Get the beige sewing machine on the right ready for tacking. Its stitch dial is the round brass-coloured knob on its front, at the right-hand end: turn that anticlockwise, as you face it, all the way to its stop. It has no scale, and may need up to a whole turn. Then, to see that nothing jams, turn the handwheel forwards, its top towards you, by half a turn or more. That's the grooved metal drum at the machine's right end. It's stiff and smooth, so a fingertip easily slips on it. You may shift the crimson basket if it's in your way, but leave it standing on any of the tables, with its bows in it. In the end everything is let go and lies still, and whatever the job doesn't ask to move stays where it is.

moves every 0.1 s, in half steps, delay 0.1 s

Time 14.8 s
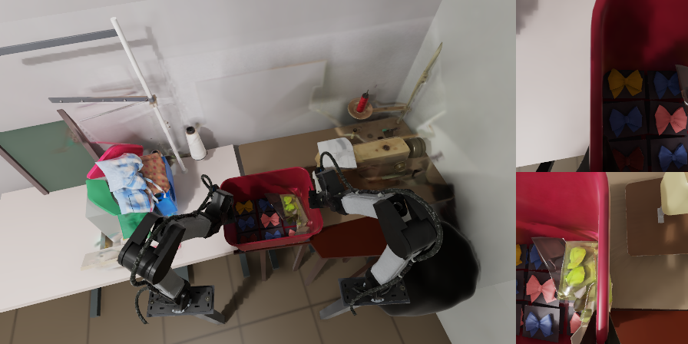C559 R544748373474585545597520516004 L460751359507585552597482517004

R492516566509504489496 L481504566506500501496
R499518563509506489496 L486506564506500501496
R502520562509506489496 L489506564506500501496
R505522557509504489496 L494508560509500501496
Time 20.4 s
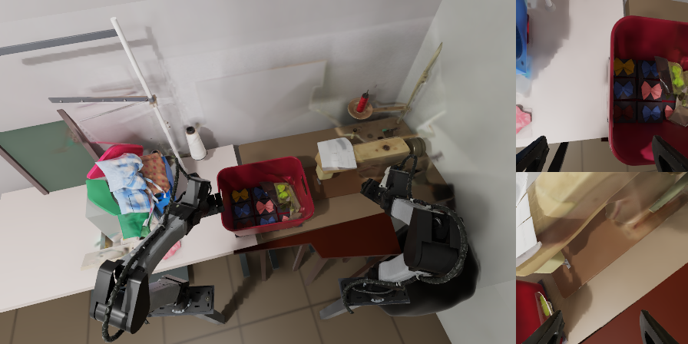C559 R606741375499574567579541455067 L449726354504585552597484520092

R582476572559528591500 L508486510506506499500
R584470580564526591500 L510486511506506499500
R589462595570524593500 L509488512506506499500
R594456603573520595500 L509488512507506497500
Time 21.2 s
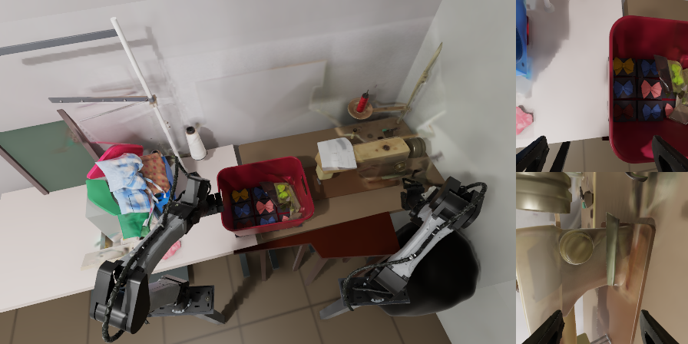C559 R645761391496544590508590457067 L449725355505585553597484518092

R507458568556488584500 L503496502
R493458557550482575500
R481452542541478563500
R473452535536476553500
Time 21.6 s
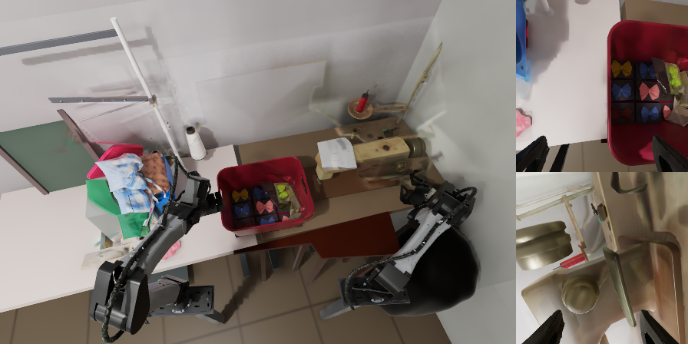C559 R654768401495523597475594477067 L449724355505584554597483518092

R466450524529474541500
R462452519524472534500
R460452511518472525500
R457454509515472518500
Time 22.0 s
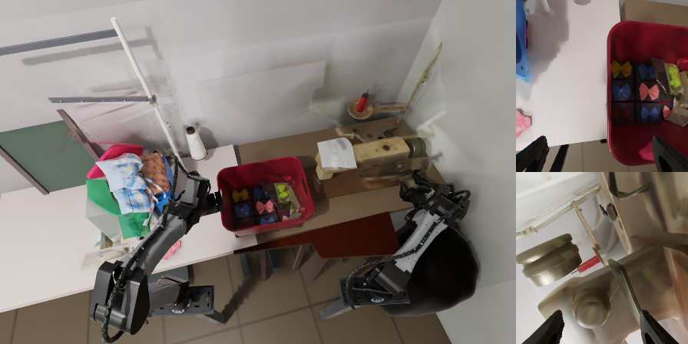C559 R656767404495512599460591487067 L450724355505584554597483518092

R456456506514470516500
R456458506513470513500
R455458505513470513500
R455460505513470510500
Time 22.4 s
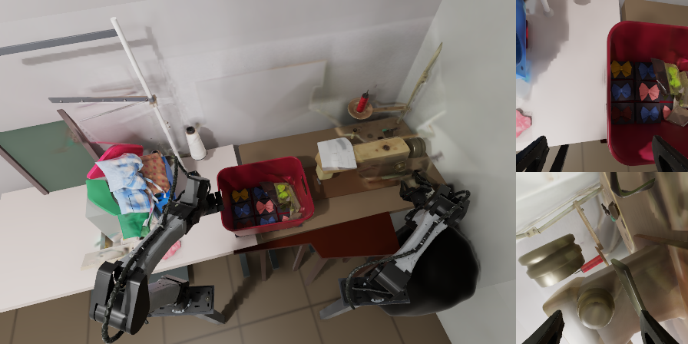C559 R656767404495511599459590488067 L450724355505584554597483518092

R457466504510472511500
R462472505508476510500
R466480502505478508500
R474488500503482507500
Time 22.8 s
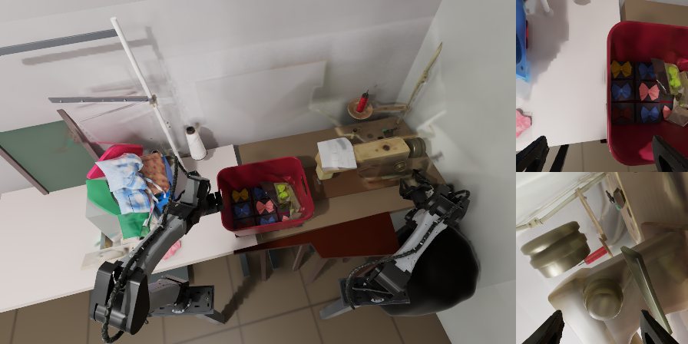C559 R653763405488506599457589489067 L450724355505584554597483518092

R482492498501488503500
R489494498499492502500
R494498499
hold
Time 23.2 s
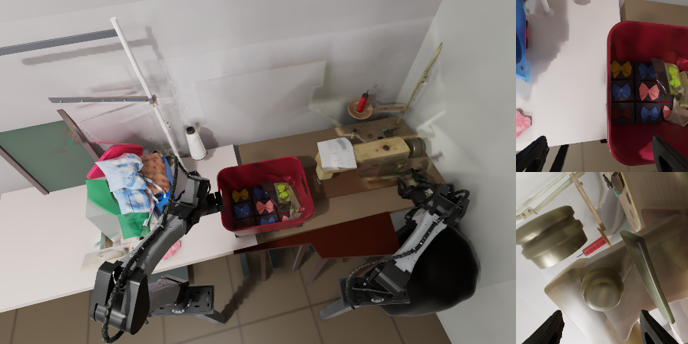C559 R651762405482505598456589487067 L450724355505584554597483518092

hold
hold
hold
R504498500
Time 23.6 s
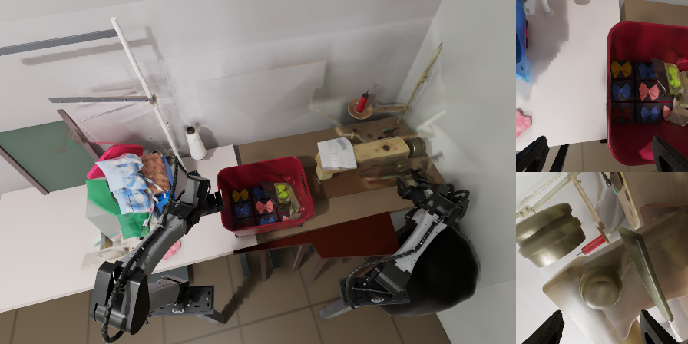C559 R650762405481505598455588487067 L450724355505584554597483518092

R504496500
R503494502
R504494500
R504496500
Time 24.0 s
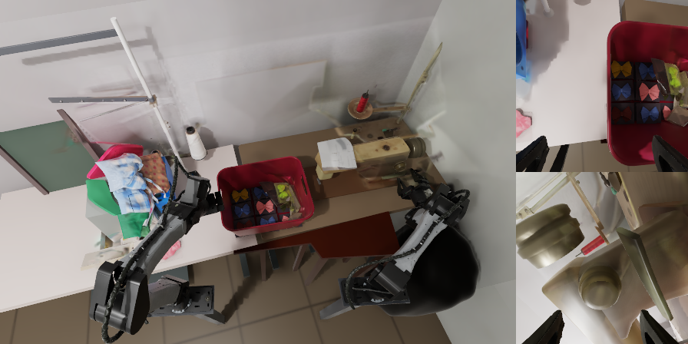C559 R650762405481506598455588486067 L449724355505584554597483518092

hold
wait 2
R498500511503500499500
R495500523
R492500535504500500500
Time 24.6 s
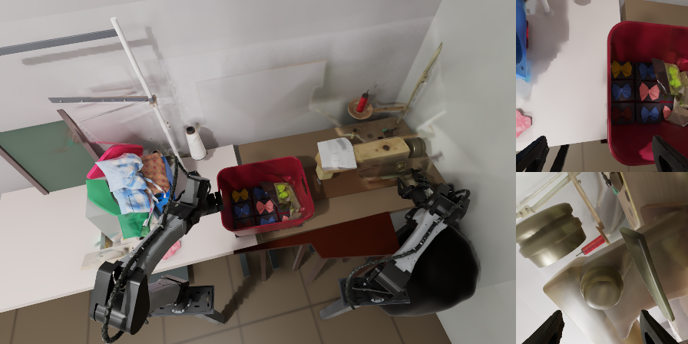C559 R650761405481505598456589487067 L449724355505584554597483518092

R490504539
R490514531501502506500
R493524519499502509500
R494532513496504510500
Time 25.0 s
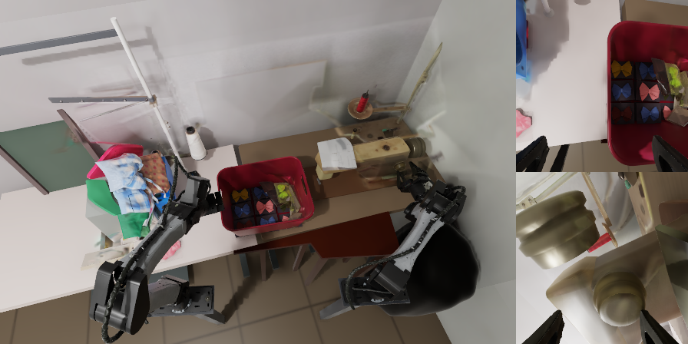C559 R649758411480502598459590490067 L449724355505584554597483518092

R500500500500500500500
R500500500
hold
hold
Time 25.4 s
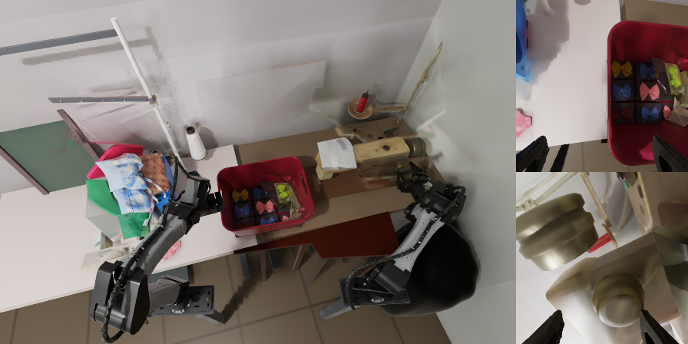C559 R650758411481502598458590490067 L449724355505584554597483518092

R497506501499500502500
R494512499500500504500
R493518496
R490522496499502506500
R489528498500502507500
R487532499499502509500
R486532503499502509500
R485534509497500508500
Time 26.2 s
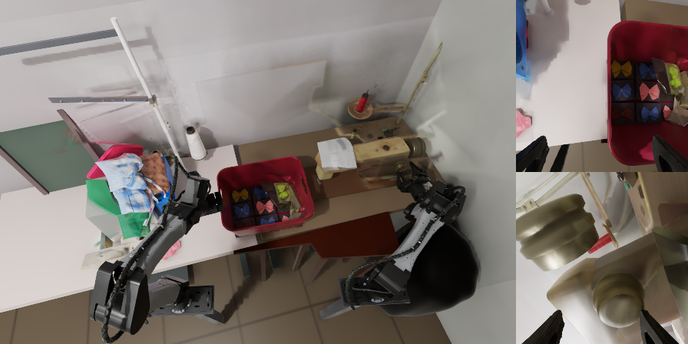C559 R650758411482502598457590490067 L449724355505584554597483518092

R483532516499500506500
R482530522499500506500
R483530524499500506500
R480530528497500505500
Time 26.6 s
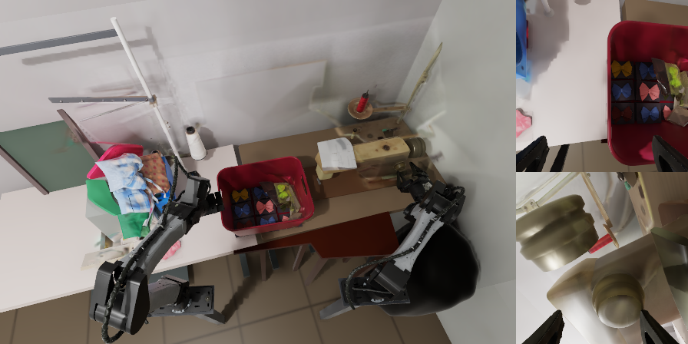C559 R650758411481501598457590491067 L449724355505584554597483518092

R481530531497502505500
R481528531497502505500
R481528531497502505500
R481528531497502505500
R481530531497502505500
R481528531497502505500
R481528531497504505500
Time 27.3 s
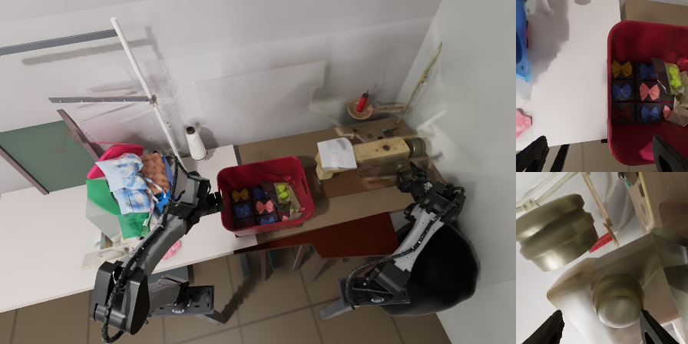C559 R650758411480501598457590491067 L449724355505584554597483518092

R481528531496504507500
R481528531496504507500
R481528531496504507500
R485530512496504507500
R488532493496504507500
R491532485496504507500
R490532475496502507500
R493526477
R497520482
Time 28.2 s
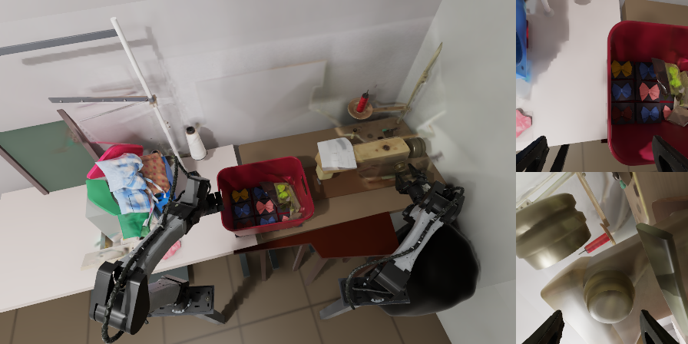C559 R648760409481502598456589489067 L449724355505584554597483518092

R498516487
R500516488
R500516488
R500518488
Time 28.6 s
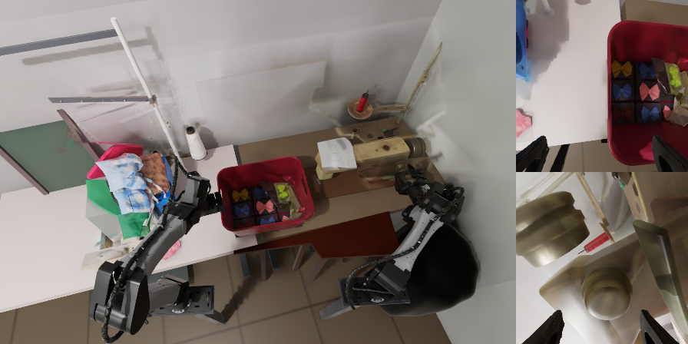C559 R648760409481502598456589490067 L449724355505584554597483518092

R500518488
R496520491
R494520494
R493516496
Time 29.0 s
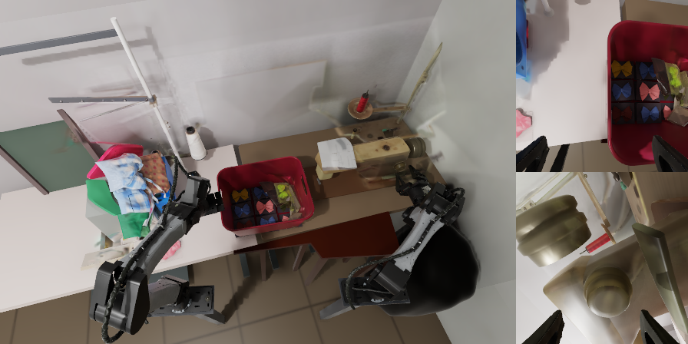C559 R649761408482501598456589491067 L449724355505584554597483518092

R496506500
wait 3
R499498506
R498498511
R499498521
R500498526
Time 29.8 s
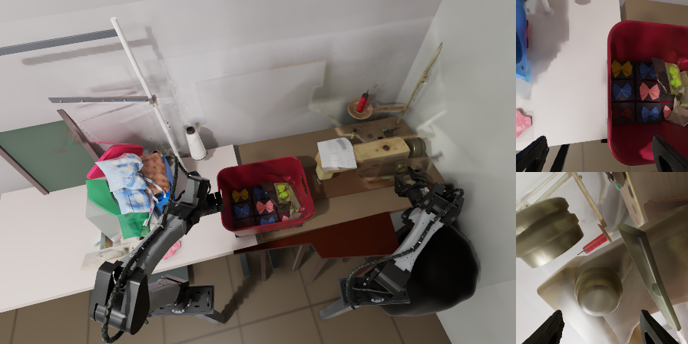C559 R648762407482502598455588490067 L449724355505584554597483518092

R499500525
R497504524
R500508523
R501508524
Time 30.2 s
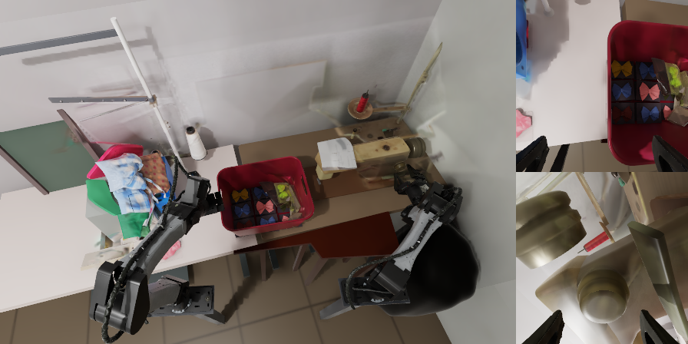C559 R648761410480501598456589490067 L449724355505584554597483518092

R501506524
R500506526
R501506522
R502508520
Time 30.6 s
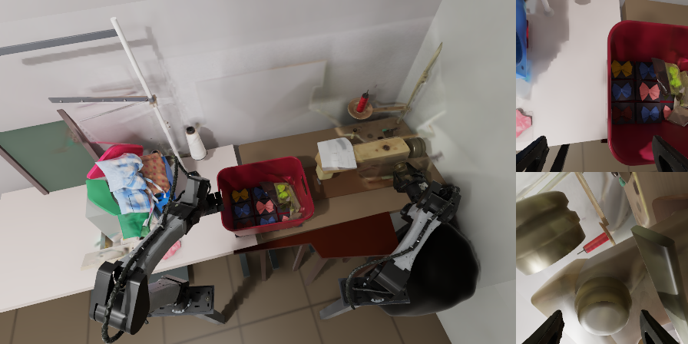C559 R647761413480501598456589490067 L449724355505584554597483518092

R502508515
R503508514
R503506511
R503504511
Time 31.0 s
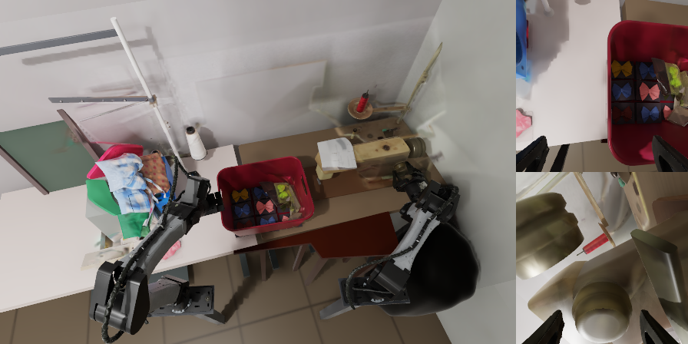C559 R647762413480501598455589490067 L449724355505584554597483518092

R503504511497502501460
R503504511497502501460
R499504509497502501460
R502502508500502500460
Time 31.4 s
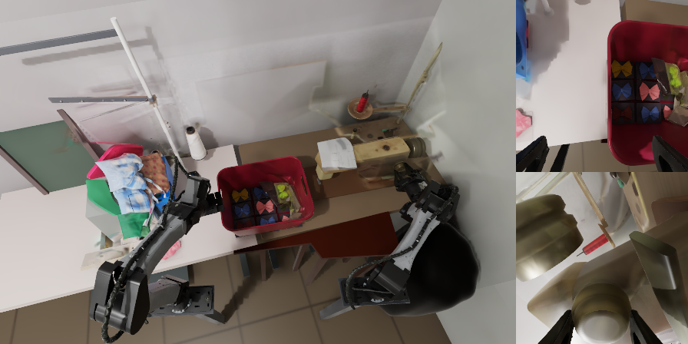C559 R647762414480501598455589490050 L449724355505584554597483518092

R502502508500502500460
R502504508506502468490
R502502508512502435490
R502502508517502407490
